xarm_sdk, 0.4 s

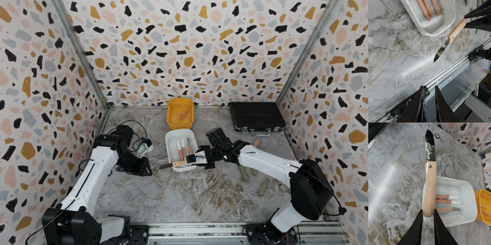R 267 11 132, 13 67 -73, 92 20 35, 21. L 191 206 181, -1 -48 -88, -32 -83 45, 22. Camera -126 67 871, 65 -1 -76, -1 -100 1
right.set_servo_cartesian([266.8, 11.0, 132.4, 154.4, -36.2, 118.3])
right.set_gripper_position(188)
left.set_servo_cartesian([191.0, 205.8, 180.9, 152.7, -8.6, -16.9])
left.set_gripper_position(199)

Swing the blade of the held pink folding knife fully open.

right.set_servo_cartesian([301.4, 21.8, 117.8, 176.5, -29.5, 69.0])
right.set_gripper_position(0)
left.set_servo_cartesian([199.6, 207.9, 181.3, 153.9, -11.6, -17.6])
